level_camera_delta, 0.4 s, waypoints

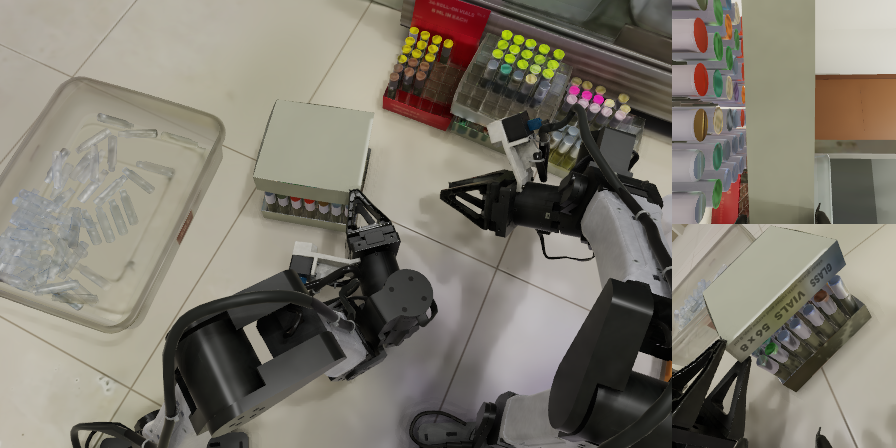R 161 694 345, -84 39 38, 55 59 59, 28. L 30 727 343, -26 2 96, 1 -100 3, 28. Camera 845, 0 92 39, 100 0 0

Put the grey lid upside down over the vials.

R501500500500500500501 L501505494499504500497
